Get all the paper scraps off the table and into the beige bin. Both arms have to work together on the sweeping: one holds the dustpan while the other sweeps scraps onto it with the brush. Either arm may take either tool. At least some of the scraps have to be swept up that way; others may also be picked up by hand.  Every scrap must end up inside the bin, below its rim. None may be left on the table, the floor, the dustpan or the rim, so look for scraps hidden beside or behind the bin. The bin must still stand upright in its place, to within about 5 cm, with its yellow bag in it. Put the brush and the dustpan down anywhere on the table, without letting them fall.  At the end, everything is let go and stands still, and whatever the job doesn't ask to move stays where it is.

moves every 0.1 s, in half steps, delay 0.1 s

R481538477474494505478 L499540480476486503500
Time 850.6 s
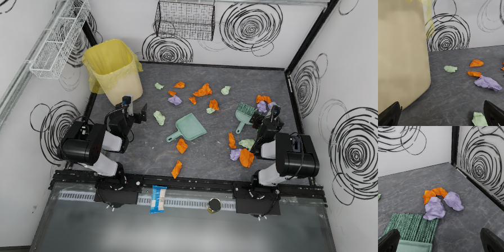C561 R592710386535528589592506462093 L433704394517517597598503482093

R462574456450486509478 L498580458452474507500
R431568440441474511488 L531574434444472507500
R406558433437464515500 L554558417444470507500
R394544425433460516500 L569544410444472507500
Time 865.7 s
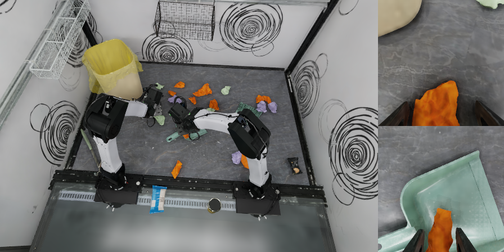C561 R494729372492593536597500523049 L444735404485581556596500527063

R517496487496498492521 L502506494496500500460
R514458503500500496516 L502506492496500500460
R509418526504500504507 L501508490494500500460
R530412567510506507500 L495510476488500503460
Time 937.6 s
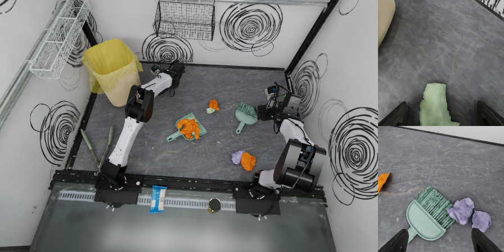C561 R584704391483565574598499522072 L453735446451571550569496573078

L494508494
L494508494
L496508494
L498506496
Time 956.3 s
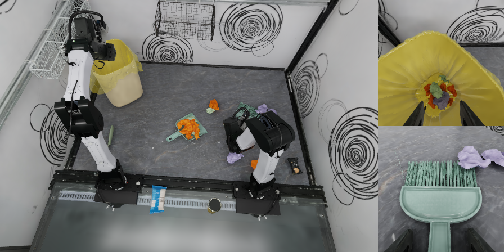C561 R567735385542551575588499452061 L408662431505571571600500493042

L617416408532526492514
L638450381528532493500
L640504376522538491500
L636536389518540491500
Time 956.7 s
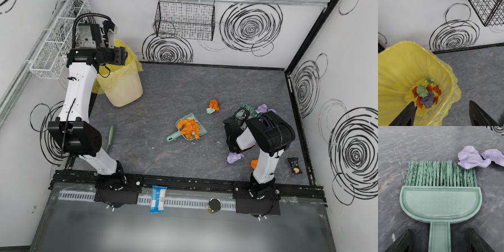C561 R567735385542551575588499452061 L426651415516561578598501479059

L629568405514542491500
L626584413514542493500
L618600424514544493500
L612610430514544493500
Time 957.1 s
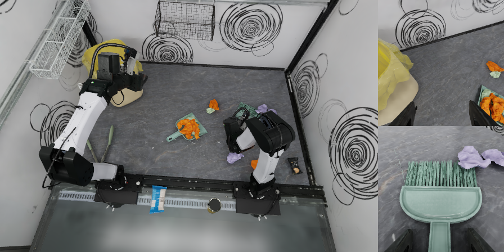C561 R567735385542551575588499452061 L448664396535558574590500457059

L609612436516544493500
L609612438516544493500
L609608440518542491500
L609602440519542489500
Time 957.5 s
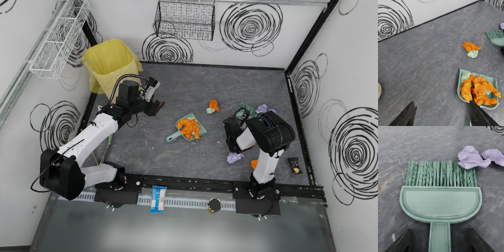C561 R567735385542551575588499452061 L467690381553558562576500434059

L609600442521540487500
L609606444519540485500
L578622456511530489500
L548630467506520494500
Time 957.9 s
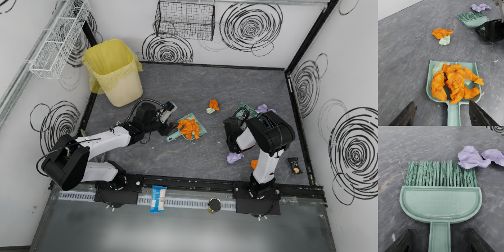C561 R567735385542551575588499452061 L481709370565556551561501421059

L519606485504508496500
L508584494504504496500
L502546502506500494500
L500532504506500494500
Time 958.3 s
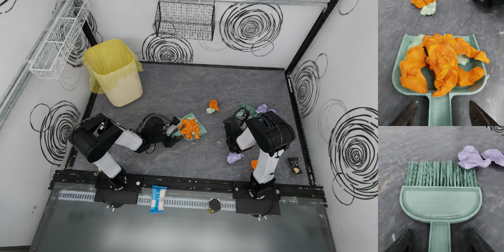C561 R567735385542551575588499452061 L484732366566560545557499418059

L496518500504498494500
L492518496
L490514495
L490514493
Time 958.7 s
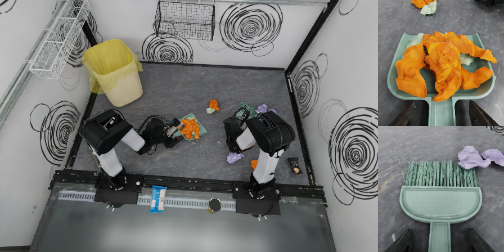C561 R567735385542551575588499452061 L485733367567558546557500418059

L489514491
L487516489
L485518489494498502500
L485518489494498502500
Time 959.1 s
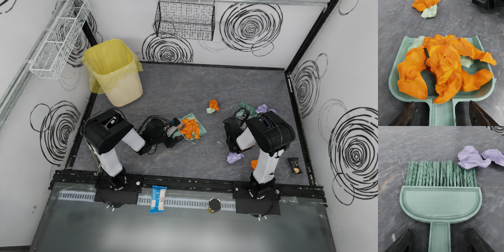C561 R567735385542551575588499452061 L485732368568556547557500418059

L489516491494500502500
L494510494
L498504498
hold
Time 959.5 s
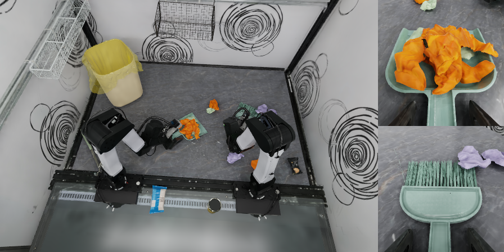C561 R567735385542551575588499452061 L483734366567558546557500418059

hold
hold
hold
hold
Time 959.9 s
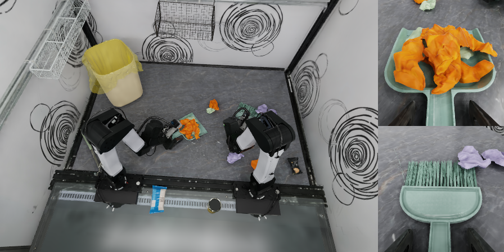C561 R567735385542551575588499452061 L484734366567558546557499418059

R500500500500500500460 L500500500500500500460
R498500500500500500460 L498500500500500500460
R498500500500500500460 L500500500500500500460
R500500500500500500477 L500500500500500500474
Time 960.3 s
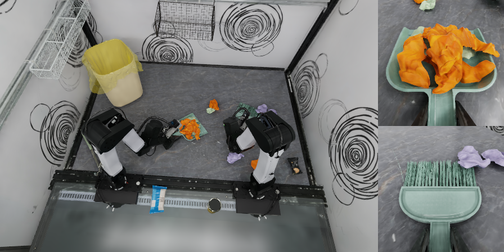C561 R567735385542551575588499452023 L483734366567558546557499418026

R500500498500500500477 L500500500500500500474
R500500498500500500478 L500500500500500500474
R500502498
L500500500
R505512488492500496490 L498504496498500502490
R509522478484500493490 L496508492494500504490
R512498467476502491490 L493488488494500500490
R518478457470502492490 L489468487494500498490
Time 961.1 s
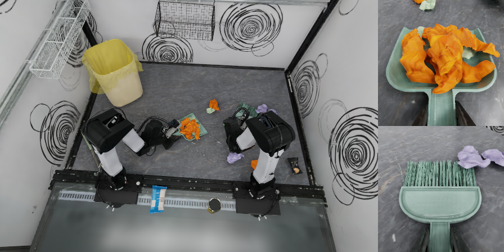C561 R567735385542552575588498452023 L483734366567558545557499418026

R496448460466502498490 L479442485494496496490
R471430474466502510490 L474422491498492494490
R439432491457504518490 L449396513504480498490
R419448490443502523490 L423384530506470502490
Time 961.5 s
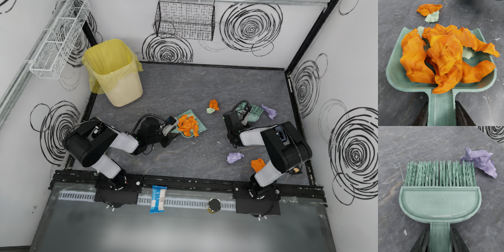C561 R563720385540560569587498451023 L480722366568554549560498420026

R408458495431504526490 L403362551508460506490
R402462497423508526490 L395342568512454507490
R408466505421510526490 L394334570513452509490
R416466506421512526490 L391338566511452511490
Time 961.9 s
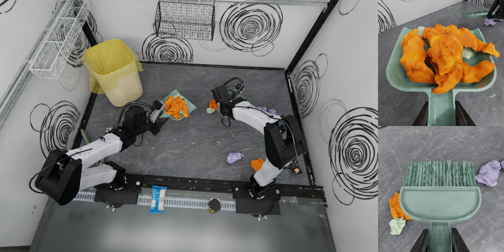C561 R547708395530578556587502451023 L467699375558547566574502433026

R430472506427510526490 L391344562509452514490
R440476507433508526490 L393342562509454514490
R465502516441506525490 L387346564509454514490
R481522527449504525490 L380352570509454516490
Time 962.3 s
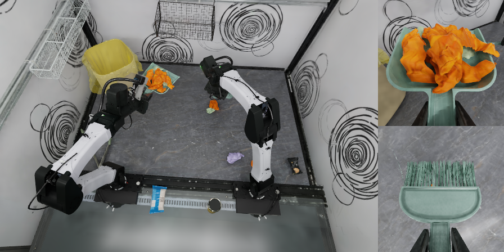C561 R529699409514594533586505449023 L449668389536542583590509457026

R503546512457502516490 L360382575503454518490
R512558495463498512490 L346404576499454518490
R513552471468496506490 L328442573489454523490
R505536474478496503490 L317466568483456525490
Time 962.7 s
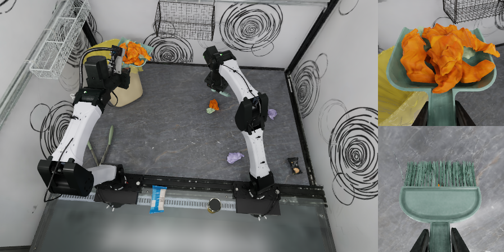C561 R530705414507598520584505445023 L429653402514542589597514478026

R501526478484496501490 L335474553480460541490
R501528480486496499490 L356470538477464555490
R503528480486498499490 L419454518478482573490
R503530480486498497490 L462442504478494583490
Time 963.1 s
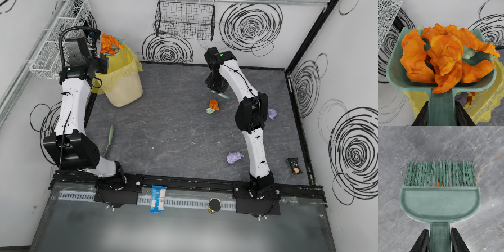C561 R530706413505598517584505446023 L403652414487552584596529497026

R503528482486498497490 L478436493477502595490
R503528482488498497490 L478432491473506604490
R503524482488498497490 L460428496472506614490
R503520482490498497490 L448422499470506620490
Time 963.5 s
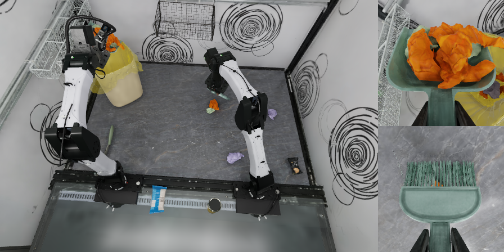C561 R530707413506599516584504446023 L401645416469551580575565487026

R501516484490498497490 L458426498470512624490
R503514486492498498490 L472426499470518624490
R503510490494498498490 L496440500472524616490
R502502494 L514462497472526606490
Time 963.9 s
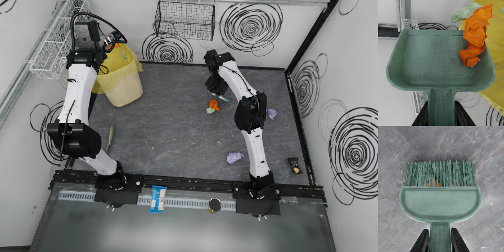C561 R530710411507599512584501446023 L397640418451542577527591467026

L516466491478522581490
R500496500 L511452483489518561490
R500496500 L497442476502506534490
R500496502 L492450470509498516490
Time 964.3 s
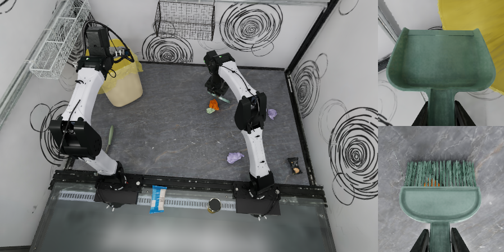C561 R531710411507599511585500447023 L400645420449538577487585449026

R498496500 L492464462509486487490
R500496502 L494478458508476468490
R500496502 L490448460521464437490
R500496502 L486414469534454414490
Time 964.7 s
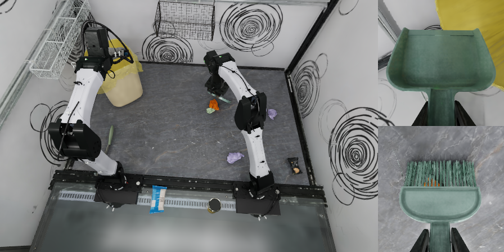C561 R531710410507599511585500447023 L400642417449542575497586450026

R498496502 L511406473549452399490
R498496502 L538426464552456393490
R500496502 L589488431545464398490
R500496502 L628528411541470404490
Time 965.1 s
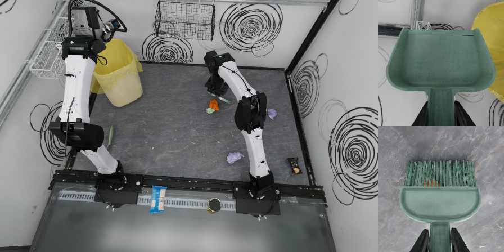C561 R531710410507599510585500447023 L401628416452544576541588476026

R500496502 L657554396537478408490
R498496502 L656540384541480410490
R500496502 L640528386545482411490
R500496502 L633530393544486414490
